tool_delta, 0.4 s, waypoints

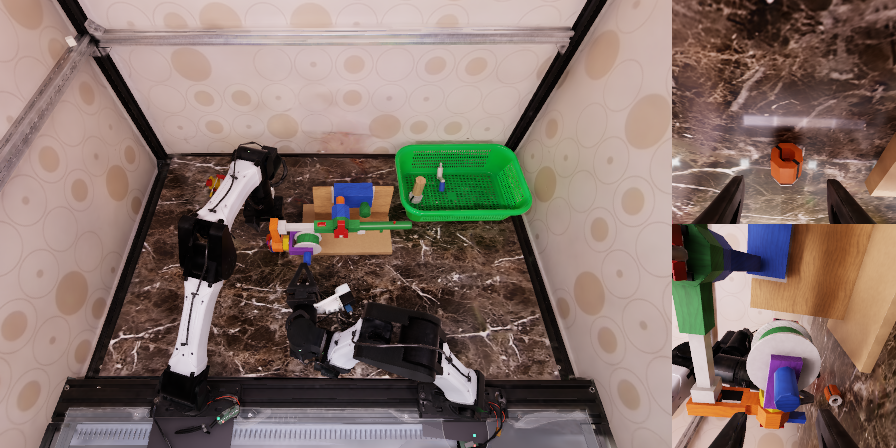R -71 788 354, -1 0 100, 12 99 0, 44. L -191 857 528, 2 99 -14, 100 -2 4, 52. Camera 912, 0 85 53, 100 0 0

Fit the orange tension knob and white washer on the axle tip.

R495499516500498496499 L500500500500500500499
